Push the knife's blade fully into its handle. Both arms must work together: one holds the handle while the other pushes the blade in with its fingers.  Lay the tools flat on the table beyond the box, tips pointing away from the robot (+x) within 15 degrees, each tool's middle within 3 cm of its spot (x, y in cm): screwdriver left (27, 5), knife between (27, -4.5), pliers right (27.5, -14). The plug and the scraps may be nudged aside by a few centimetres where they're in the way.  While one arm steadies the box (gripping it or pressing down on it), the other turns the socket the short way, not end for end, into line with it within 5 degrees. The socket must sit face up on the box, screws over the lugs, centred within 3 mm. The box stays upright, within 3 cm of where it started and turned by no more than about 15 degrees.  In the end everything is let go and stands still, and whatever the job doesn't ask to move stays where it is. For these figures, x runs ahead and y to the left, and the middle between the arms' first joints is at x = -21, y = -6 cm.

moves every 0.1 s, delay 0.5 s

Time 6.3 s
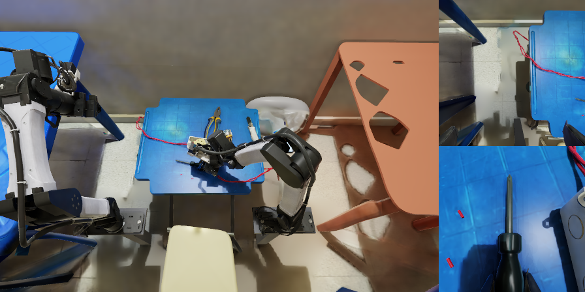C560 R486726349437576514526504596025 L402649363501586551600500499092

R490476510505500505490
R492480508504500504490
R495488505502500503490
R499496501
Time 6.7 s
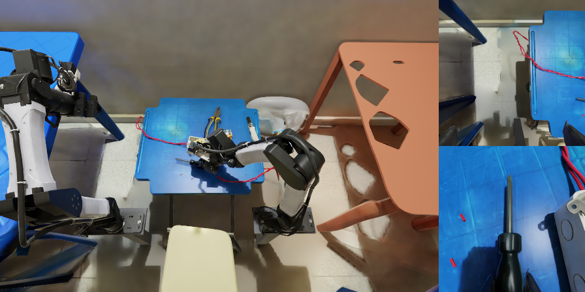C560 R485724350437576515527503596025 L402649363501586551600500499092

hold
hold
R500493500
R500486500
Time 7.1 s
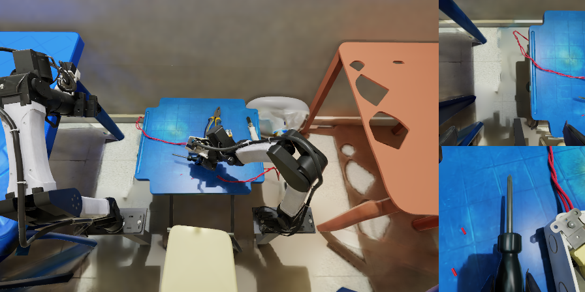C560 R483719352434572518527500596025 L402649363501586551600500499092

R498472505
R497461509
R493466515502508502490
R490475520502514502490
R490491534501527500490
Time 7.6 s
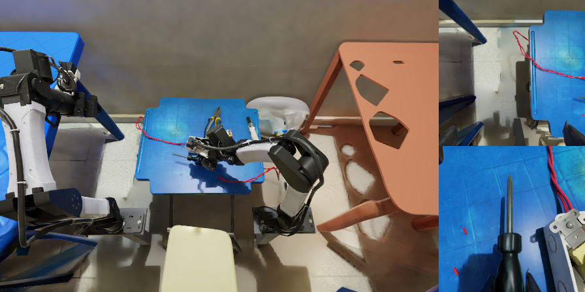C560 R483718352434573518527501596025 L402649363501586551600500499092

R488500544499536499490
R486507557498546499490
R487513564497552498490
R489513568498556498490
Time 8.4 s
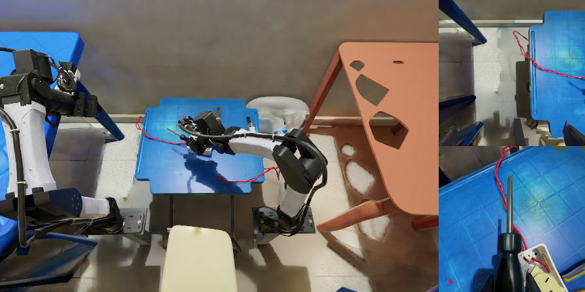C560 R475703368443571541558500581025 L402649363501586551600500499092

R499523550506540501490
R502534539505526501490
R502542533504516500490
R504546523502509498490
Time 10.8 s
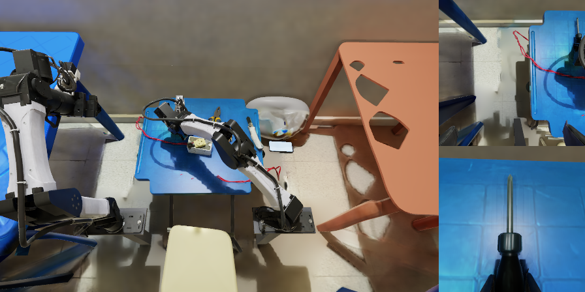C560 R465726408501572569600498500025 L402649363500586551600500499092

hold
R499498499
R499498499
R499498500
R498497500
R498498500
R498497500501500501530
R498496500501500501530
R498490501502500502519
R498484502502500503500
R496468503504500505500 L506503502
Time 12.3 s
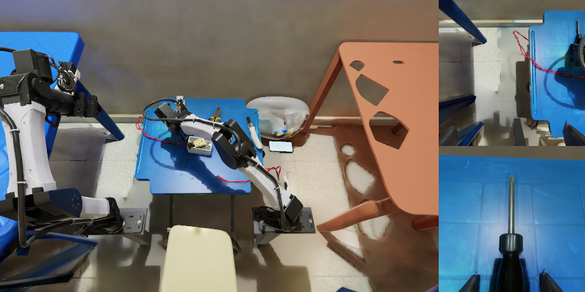C560 R465727407502572569600497500053 L402649363500586551600500499092

R532464490502487502500 L552526517502500499500
R549476483500481499506 L558530519502500499500
R556480477499477497506 L558532521501499500500
R560480472498473496506 L558537523500498500494
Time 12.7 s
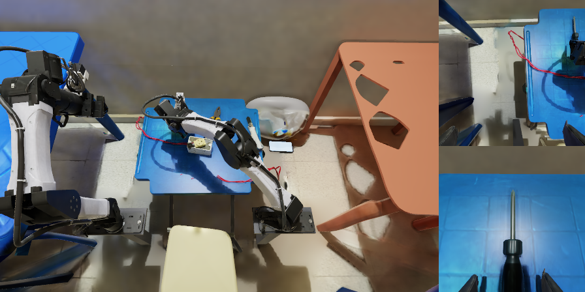C560 R465719407498569572600502500053 L408653365502587550600500495092

R558478471499470497500 L558539524500498500494
R556479469499468498505 L558538523500498500500
R555481468499467498500 L559537523500499500500
R553481467500466499500 L559537523501499500500
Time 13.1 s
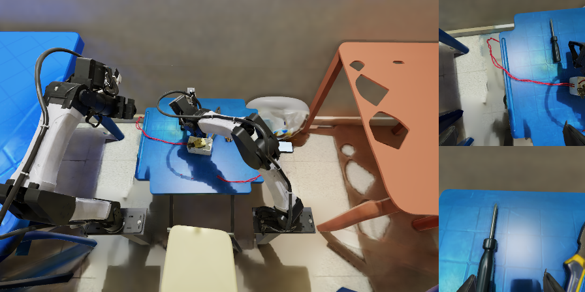C560 R479709404490566574599506509058 L428662372507585552599500487092

R551481466500465499500 L560535524501500500500
R551482464500464499506 L562532525502500500500
R548482464502463500506 L564526529504501499500
R545482466503463501505 L566522530506501498494
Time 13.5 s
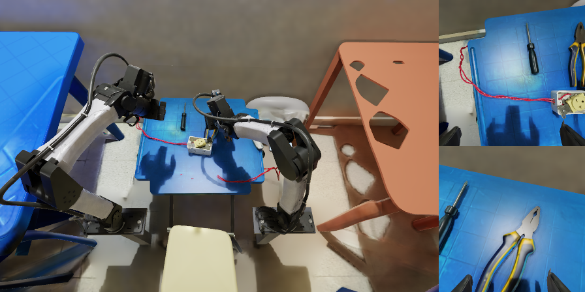C560 R505704396478569569596502528064 L450675381509585552599499483086

R541481467505463502500 L565521530505502498494
R531480473507465503500 L557520526505502498500
R524473483511468504500 L549519523505502498500
R512469495514473505500 L533518516504500498500
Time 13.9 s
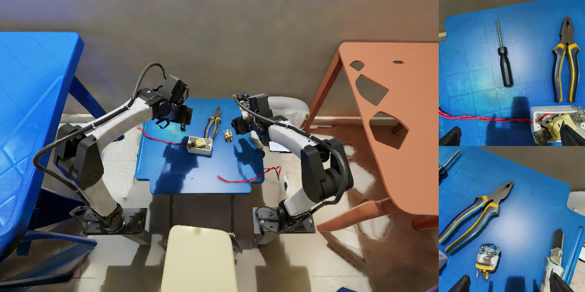C560 R530700387466574559587501549069 L470691388510586550598501480086

R507473501514478504500 L522518512504500498500
R498481503511484504500 L513514508503499498500
R495486505509489504500 L508512505
R493487506507492504500 L504510501
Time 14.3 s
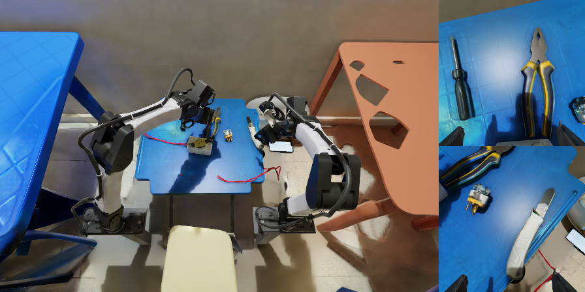C560 R550700375454579541573507568072 L489703396512585551597501476081

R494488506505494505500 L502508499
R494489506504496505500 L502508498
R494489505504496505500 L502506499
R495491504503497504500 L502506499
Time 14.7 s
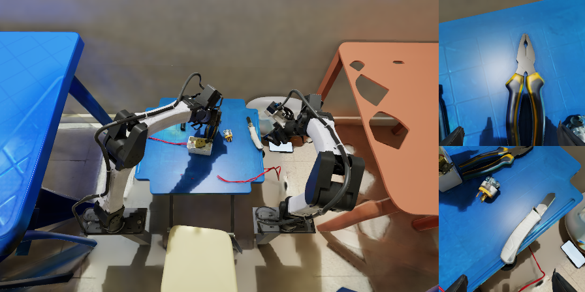C560 R555696373447576539561502579072 L496709400514584553597500475081

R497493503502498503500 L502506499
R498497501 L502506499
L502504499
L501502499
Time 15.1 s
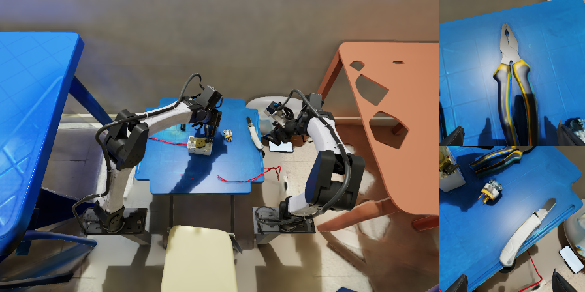C560 R554695373445574539558501581072 L496710400514583554597499475081

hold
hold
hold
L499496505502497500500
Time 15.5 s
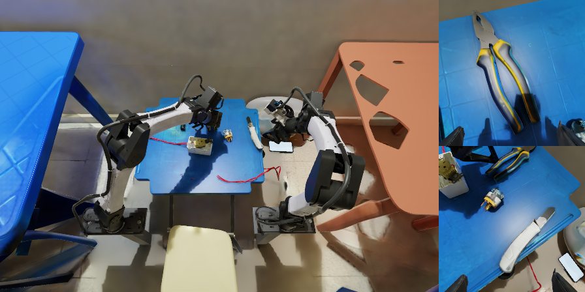C560 R553693374442571539557501582072 L496711400514583554597500476081

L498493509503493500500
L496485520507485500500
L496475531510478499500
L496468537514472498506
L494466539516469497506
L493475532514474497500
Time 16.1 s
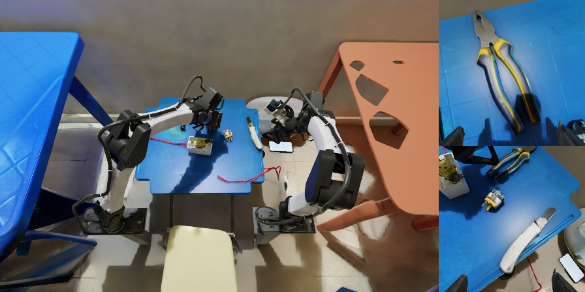C560 R553693374442571539556501583072 L496712400512583554597501477081

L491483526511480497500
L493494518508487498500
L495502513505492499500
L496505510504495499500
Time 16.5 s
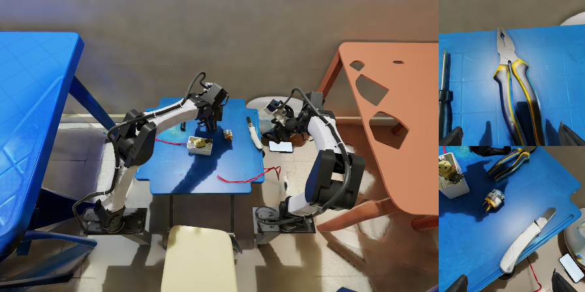C560 R553693374442571539556501583072 L494708408498579561600504497085

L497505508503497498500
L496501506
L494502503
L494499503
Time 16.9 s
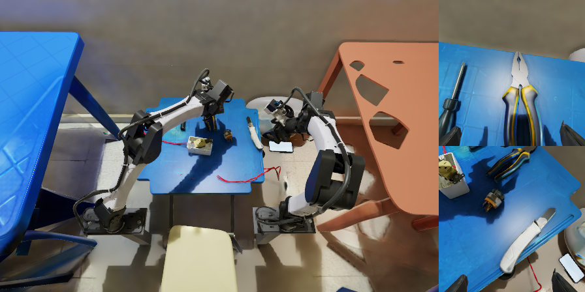C560 R553693374442571539556501583072 L493707414487573567599503516086

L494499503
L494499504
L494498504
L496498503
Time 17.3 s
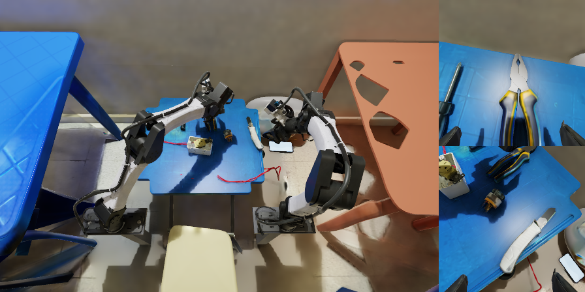C560 R553693374442571539556501583072 L493709416487572568598501518086

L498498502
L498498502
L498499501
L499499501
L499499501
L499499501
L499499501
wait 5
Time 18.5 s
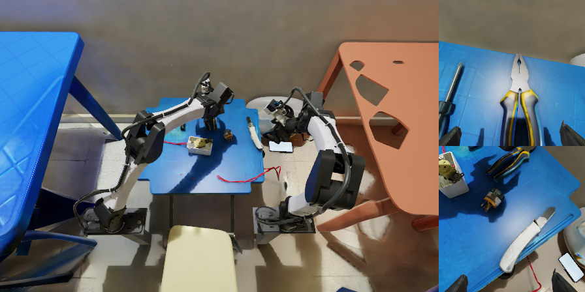C560 R553693374442571539557501582072 L493709416486572568598501518086

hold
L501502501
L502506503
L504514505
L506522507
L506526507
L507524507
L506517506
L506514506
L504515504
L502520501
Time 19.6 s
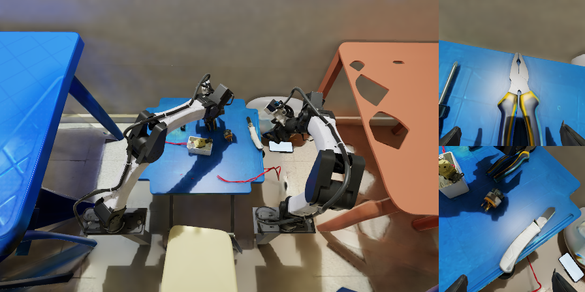C560 R553693374442571539557501582072 L493714417486572568598502519086

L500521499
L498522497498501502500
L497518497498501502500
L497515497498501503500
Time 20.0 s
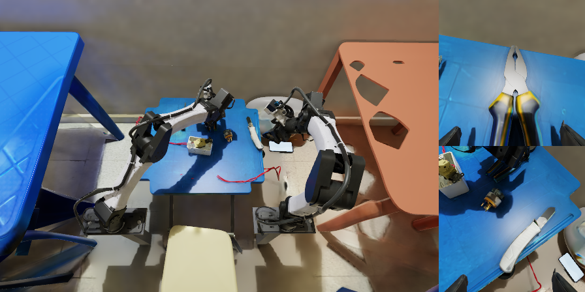C560 R553693374442571539557501582072 L495720419487571569598501519086

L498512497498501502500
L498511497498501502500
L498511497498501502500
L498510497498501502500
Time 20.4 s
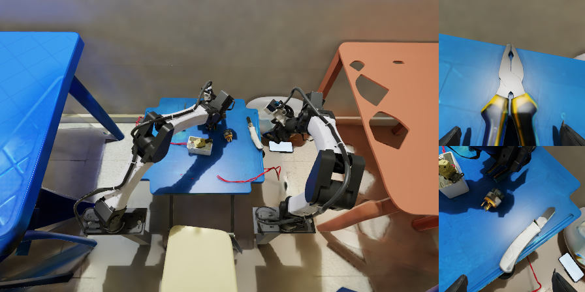C560 R553693374442571539557501582072 L496723419487570570598499519086

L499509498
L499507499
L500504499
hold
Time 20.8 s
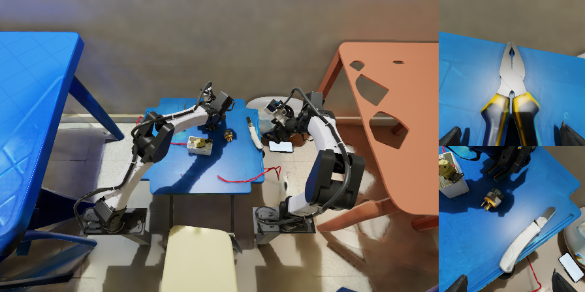C560 R553693374442571539557501582072 L495724419487571570598499519086

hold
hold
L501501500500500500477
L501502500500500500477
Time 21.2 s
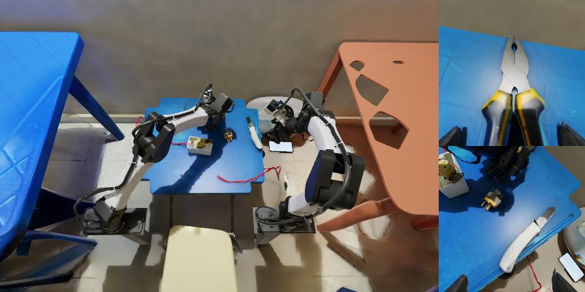C560 R553693374442571539557501582072 L495726419486571569598501519086

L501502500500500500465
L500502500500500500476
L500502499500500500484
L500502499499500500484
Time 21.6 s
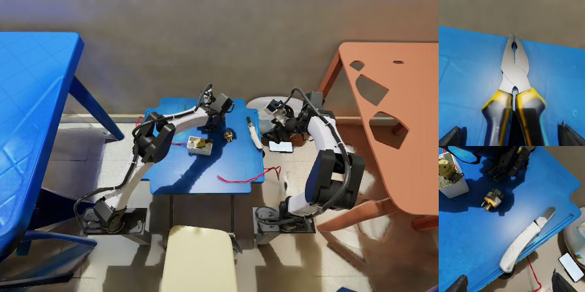C560 R553693374442571539557501582072 L495726419486571569598501518080

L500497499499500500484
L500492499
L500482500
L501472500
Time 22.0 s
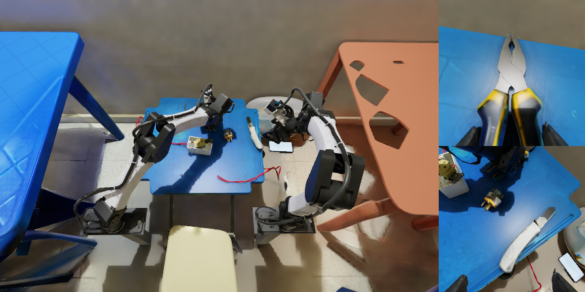C560 R553693374442571539557501582072 L495726419487571569598501518056

L502467501
L505463504503500497490
L507464506504500496490
L508465507505500495490
L508465508505500494490
L508465508506500494490
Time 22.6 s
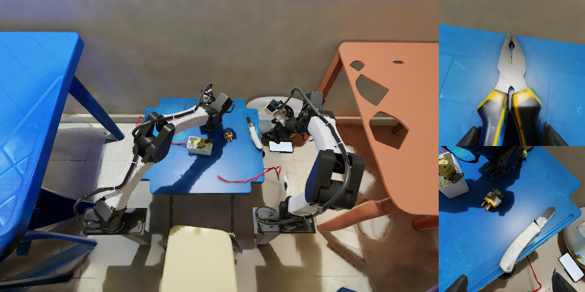C560 R553693374442571539557501582072 L494726417484573567598505518056

L508465508506500494490
L508465508506500494490
L508466508505500495490
L506468507506499495490
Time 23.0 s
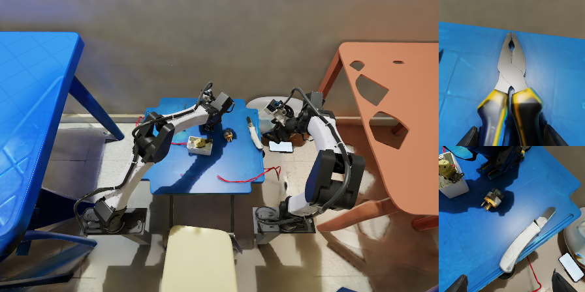C560 R553693374442571539557501582072 L493726416483574565598507518057

L504472506506499496490
L502481504504499498490
L500489502
L499497501
hold
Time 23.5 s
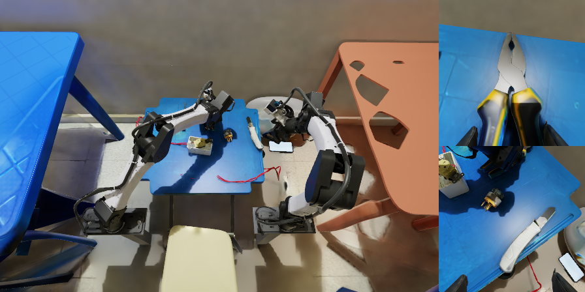C560 R553693374442571539557501582072 L494723417485574565598505517057

hold
hold
hold
hold
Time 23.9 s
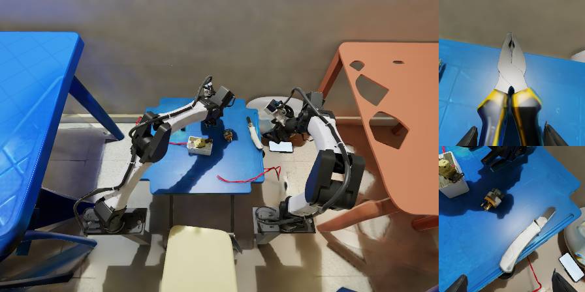C560 R553693374442571539557501582072 L496717418487572568599501517057

hold
hold
R498501501500504499500 L500495499
R496503502499509499500 L500489499
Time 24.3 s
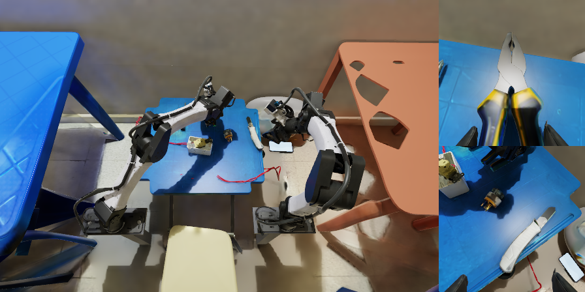C560 R553693374442571539557501582072 L495717419487572568598502518057

R495504505498520498500 L505479499
R493503507498529498500 L512469499502502498490
R494505508495538498500 L517473499503509497490
R497509508493545498500 L518483497502515498490
R501511508492548498500 L522495491500522500490
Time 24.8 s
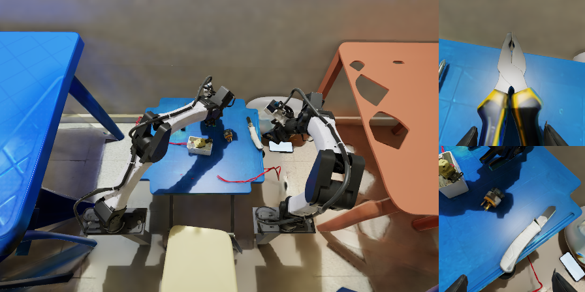C560 R553694374443572540558501581072 L494717418485572567598503518057

R507510508494549497500 L523508485496527503490
R510514510497538498500 L523523483494526505490
R511520510501527498500 L523532482494523505490
R511522507501516498500 L520541484494517504490
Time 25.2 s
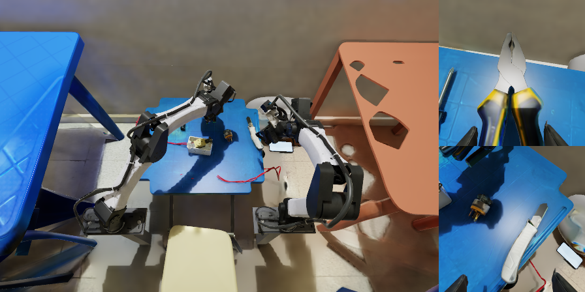C560 R548696376455573551575500566072 L496709419488571570599501516057

R508522502499510498500 L517545484495512503490
R505510503500506498500 L515544486495509502490
R502502503501503498500 L512548485494507503490
R501499504502502499500 L511549484494507503490
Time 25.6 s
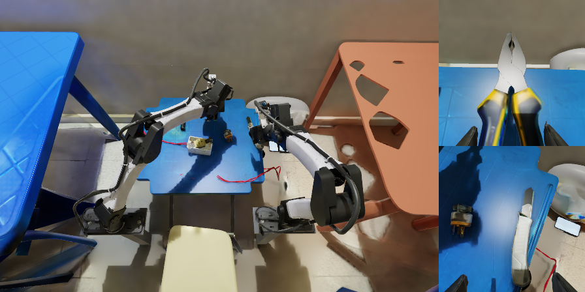C560 R546701378477577559594502534072 L501707419502569573600499498057

R501498504 L510551483493506504490
R501498503 L508553481492506505490
R501498503 L508552481493506505490
R500499503 L507549483493505505490
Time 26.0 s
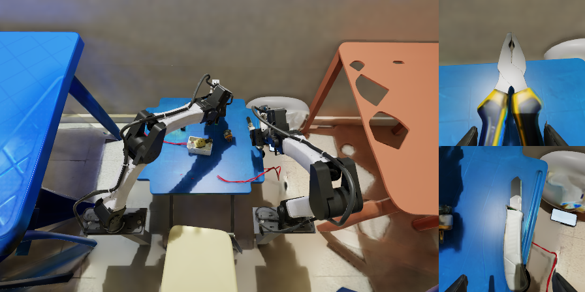C560 R548708378484579559597501525072 L503711418507568573600499491057

R500499502 L506546484492505505490
L505543486493505505490
L505541487493505505490
L505541487493505505490
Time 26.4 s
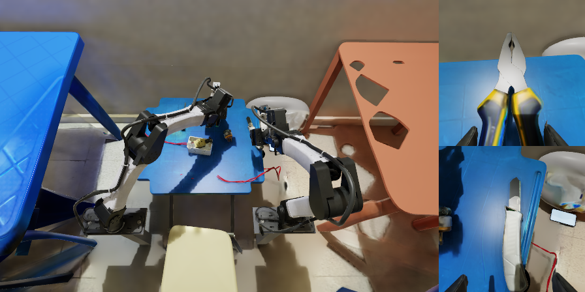C560 R548708378484578560597501524072 L505714417509567574599498490057

L505541487493505505490
L504537488494504504490
L503525490495503502490
L502509496
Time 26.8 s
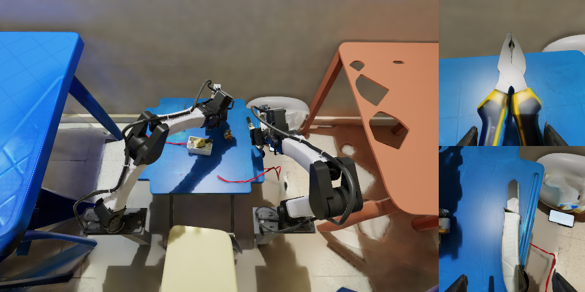C560 R548708379485578561597500523072 L505715416509567573599498489057

L502498501
L501498501
L501498501
L501498501
